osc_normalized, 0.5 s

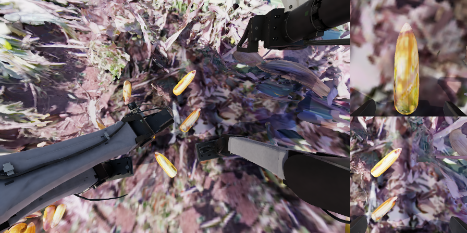R 270 -299 482, 45 -1 -89, -4 -100 -1, 92. L 156 68 190, 30 11 -95, 34 -94 0, 76. Camera 48 -14 715, 24 -11 -96, -18 -98 7

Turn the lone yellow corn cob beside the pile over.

[0.000, 0.000, 0.000, 0.000, 0.000, 0.000, -1.00, 0.081, 0.056, -0.241, 0.007, 0.004, -0.001, -0.64]
